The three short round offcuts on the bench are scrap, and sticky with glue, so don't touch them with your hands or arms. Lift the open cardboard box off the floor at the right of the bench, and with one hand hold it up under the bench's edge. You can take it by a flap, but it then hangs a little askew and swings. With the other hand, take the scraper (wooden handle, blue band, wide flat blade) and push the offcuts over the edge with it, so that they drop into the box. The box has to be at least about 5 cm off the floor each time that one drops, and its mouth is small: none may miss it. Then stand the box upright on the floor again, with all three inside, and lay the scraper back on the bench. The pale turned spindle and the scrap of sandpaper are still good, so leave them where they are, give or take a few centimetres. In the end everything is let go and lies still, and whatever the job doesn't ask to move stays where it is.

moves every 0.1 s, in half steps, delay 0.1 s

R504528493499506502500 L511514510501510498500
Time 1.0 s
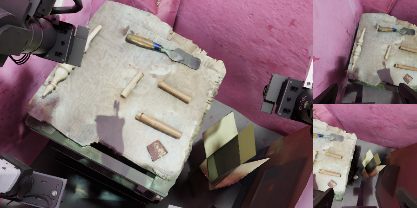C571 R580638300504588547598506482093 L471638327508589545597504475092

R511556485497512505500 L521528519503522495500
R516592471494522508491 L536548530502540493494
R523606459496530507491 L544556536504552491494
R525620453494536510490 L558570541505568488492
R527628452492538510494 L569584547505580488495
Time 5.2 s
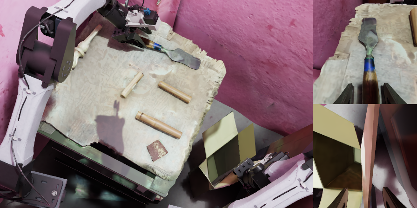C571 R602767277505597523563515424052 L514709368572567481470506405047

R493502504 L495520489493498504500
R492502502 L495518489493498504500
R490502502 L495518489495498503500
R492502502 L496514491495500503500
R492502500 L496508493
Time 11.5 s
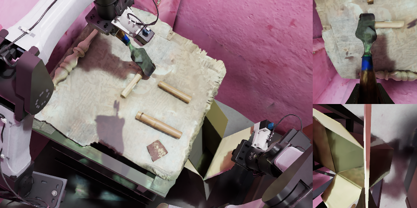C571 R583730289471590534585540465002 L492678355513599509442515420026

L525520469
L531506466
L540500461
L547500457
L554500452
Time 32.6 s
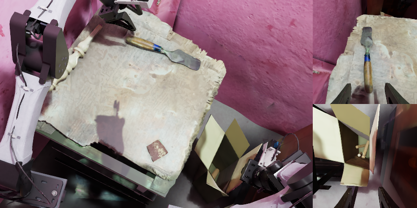C571 R599744275495597522590514460040 L506688370568571481470503405052

done
